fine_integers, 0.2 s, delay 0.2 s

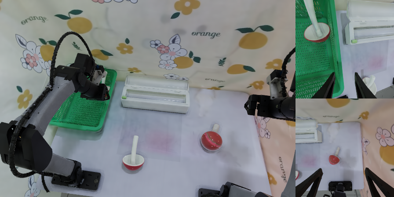R 276 -350 315, 47 1 -88, -1 -100 -1, 93. L 323 243 177, 27 -26 -93, -9 -97 24, 42. Camera -69 -8 864, 51 7 -86, 14 -99 0
27595,-35033,31452,-30358,134,-7634,9320,32260,24285,17708,28567,-856,4049,4208

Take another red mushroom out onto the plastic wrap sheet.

27592,-35029,31450,-30357,132,-7631,9320,36928,27936,15423,28004,-1971,6023,4252
